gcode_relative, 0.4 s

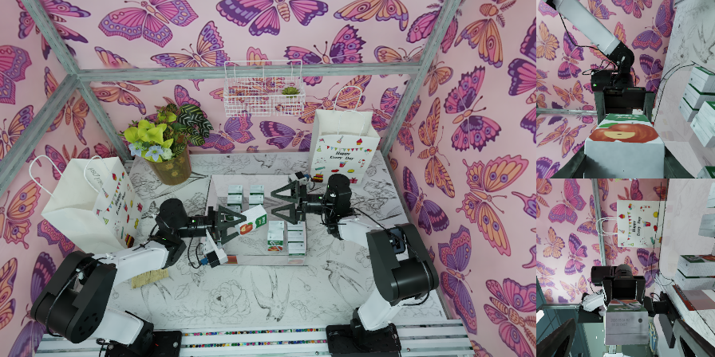R 320 -71 237, 6 100 -1, -3 -1 -100, 85. L 253 22 239, 3 -100 -1, -3 1 -100, 50. Camera -133 -40 919, 62 -1 -78, -3 -100 -1

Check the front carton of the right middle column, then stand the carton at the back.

T1 G91 G1 X-28.4 Y35.1 Z-4.8 A-0.4 B0.4 C0.5 S70.2
T2 G91 G1 X-0.8 Y0.1 Z-1.0 A0.1 B0.4 C-0.3 S39.7
